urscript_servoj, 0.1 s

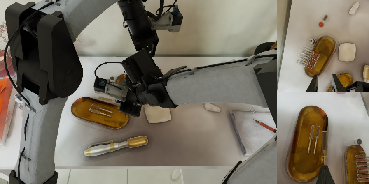R joints 42 92 46 -4 -9 -39, 277 58 79, 37 55 -75, 93 -19 32, 2. L joints -30 124 128 -79 14 45, 386 -38 189, 8 -33 -94, -97 -23 0, 25. Camera -81 -2 573, 62 0 -78, 0 -100 0
servoj([0.7366, 1.5972, 0.8089, -0.0707, -0.1596, -0.6788]) # right
rq_move(249) # right
servoj([-0.5195, 2.1715, 2.2286, -1.3843, 0.2438, 0.7852]) # left
rq_move(185) # left

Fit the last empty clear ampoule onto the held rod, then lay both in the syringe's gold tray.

servoj([0.8238, 1.7317, 0.9798, -0.1933, -0.1713, -0.4241]) # right
rq_move(255) # right
servoj([-0.5194, 2.1703, 2.2206, -1.3840, 0.2420, 0.7845]) # left
rq_move(184) # left
